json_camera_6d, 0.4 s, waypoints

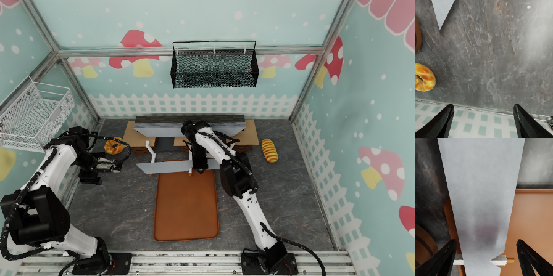R -33 125 984, 2 65 76, 9 75 -65, 77. L -443 145 863, -1 50 87, 1 87 -50, 78. Camera 894, 0 -63 -78
{"right": {"position": [-0.033, 0.125, 0.984], "rotation": [0.996, -0.084, 0.042, 0.091, 0.753, -0.652], "gripper": 0.077}, "left": {"position": [-0.443, 0.145, 0.863], "rotation": [1.000, -0.006, 0.012, 0.011, 0.867, -0.498], "gripper": 0.078}}

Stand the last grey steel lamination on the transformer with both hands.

{"right": {"position": [-0.022, 0.094, 0.953], "rotation": [0.978, -0.167, 0.123, 0.207, 0.776, -0.595], "gripper": 0.078}, "left": {"position": [-0.443, 0.145, 0.863], "rotation": [1.000, -0.007, 0.013, 0.013, 0.867, -0.498], "gripper": 0.078}}
